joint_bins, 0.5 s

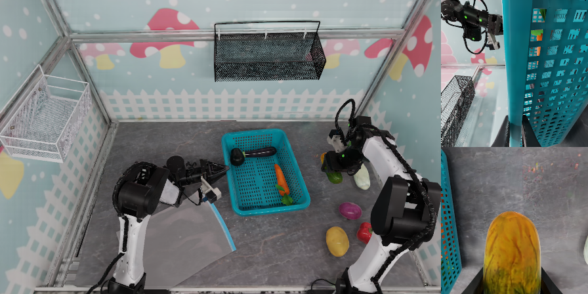R joints -10 106 87 -57 -11 -13, 402 -340 113, 26 15 -95, 10 -99 -12, 47. L joints -17 128 54 75 60 90, 405 33 102, 23 -97 0, -1 0 -100, 12. Camera -121 48 887, 63 0 -78, 0 -100 0

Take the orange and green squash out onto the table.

130 133 96 168 132 142 114 128 128 128 128 128 128 7
